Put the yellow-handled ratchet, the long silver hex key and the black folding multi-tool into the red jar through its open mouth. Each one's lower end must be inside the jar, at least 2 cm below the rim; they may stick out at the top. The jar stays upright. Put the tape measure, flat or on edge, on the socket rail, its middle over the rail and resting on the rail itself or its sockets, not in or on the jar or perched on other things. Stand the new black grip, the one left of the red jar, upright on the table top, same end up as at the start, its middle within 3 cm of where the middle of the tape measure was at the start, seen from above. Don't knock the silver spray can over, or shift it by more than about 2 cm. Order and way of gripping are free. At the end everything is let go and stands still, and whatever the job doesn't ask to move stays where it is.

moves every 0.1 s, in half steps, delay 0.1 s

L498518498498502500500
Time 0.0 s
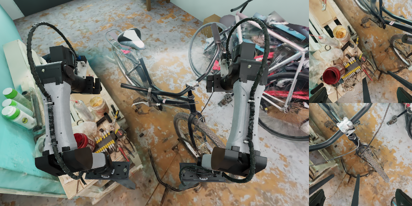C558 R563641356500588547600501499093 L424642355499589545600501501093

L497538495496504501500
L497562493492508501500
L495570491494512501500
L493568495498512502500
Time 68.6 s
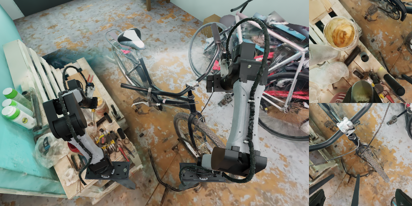C558 R563641356500588547600500499093 L398708376502589545600500496024

L458416461557512497490
L468428469553514498490
L471436465553514500490
L467438463554512502490
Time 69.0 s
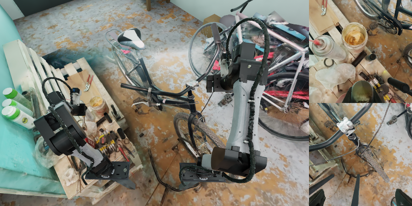C558 R563641356500588547600500499093 L390703367504580560600497498024

L466440456554512504490
L468440461554512506490
L475438468551514508490
L481440477547516509490
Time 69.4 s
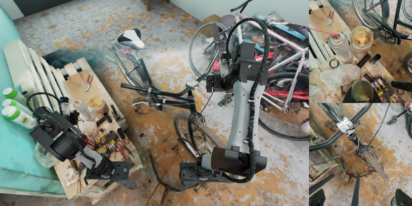C558 R563641356500588547600500499093 L381701356503568574600494501024

L488442484543516511490
L496448489539516510490
L505456495531514507490
L507462495527514506490
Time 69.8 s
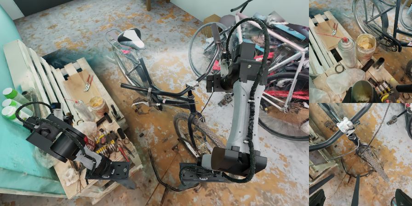C558 R563641356500588547600500499093 L377698352503559581600496499024

L507466497526512504490
L505470495524510504490
L503472494522510503490
L505472495522510503490
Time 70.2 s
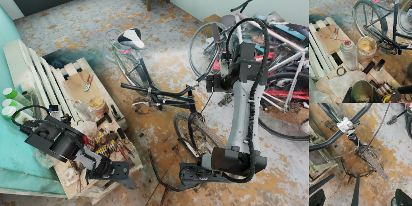C558 R563641356500588547600500499093 L376696351503555584600497498024

L503470492522510501490
L507470497520510501490
L510470502518510501490
L511468508518510503490
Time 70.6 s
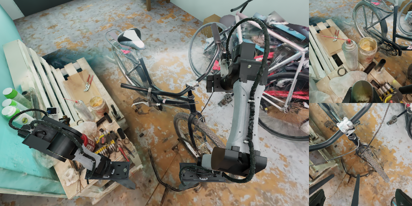C558 R563641356500588547600500499093 L375697348504552585600497498024

L511466508518508503490
L509466507516508502490
L509468507516506502490
L509468507516506502490
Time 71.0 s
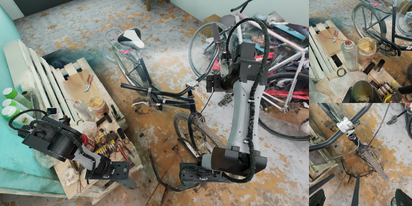C558 R563641356500588547600500499093 L375697349504552586600497497024

L509468507516506502490
L509468507516506502490
L509468507516506504490
L507470507514506504490
L507476505512506504490
L506478503510504504490
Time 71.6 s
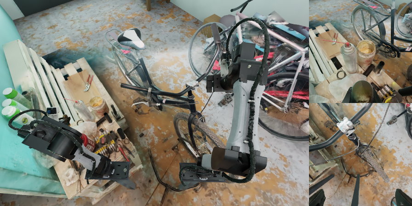C558 R563641356500588547600500499093 L375696349505549587600497496024

L506478503510504504490
L506480503508504503490
L506480503508504503490
L506480501508504503490
L506480501508504503490
L506480501508504503490
L506480503508504503490
L506480503508504503490
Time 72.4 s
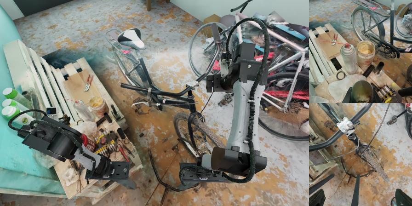C558 R563641356500588547600500499093 L375695349506548587600497495024

L504482503506502503490
L504484501506502503490
L504484501506502503490
L504486501506502503490
L504486501
L504486501
L502504498506502499490
L499520496507502497490
